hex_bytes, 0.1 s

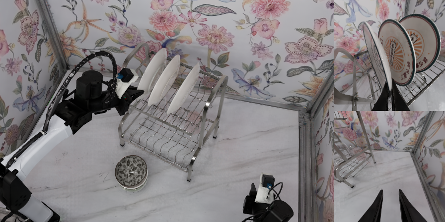R 293 1018 446, 12 38 92, 99 1 -14, 32. L -88 832 692, 81 30 51, 51 10 -86, 5. Camera 1204, 0 80 59, 100 0 0

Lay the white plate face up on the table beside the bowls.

800800800800800800A6A89480F7E2800800800FFF
